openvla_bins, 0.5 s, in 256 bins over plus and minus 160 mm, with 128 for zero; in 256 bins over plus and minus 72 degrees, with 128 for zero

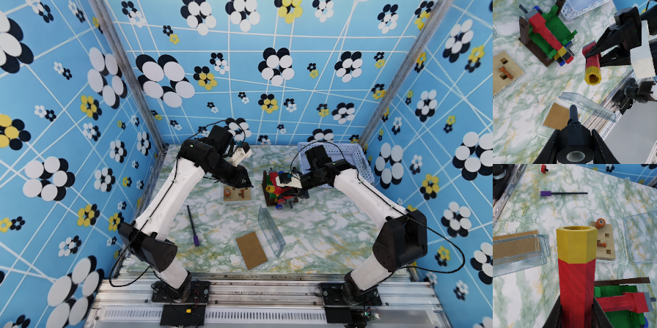R 136 105 802, -75 39 54, -11 -87 47, 26. L -5 65 711, 59 42 68, 70 14 -70, 28. Camera 896, 0 -64 -77

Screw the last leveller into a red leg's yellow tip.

128 128 128 128 128 128 0 138 134 131 127 132 126 0
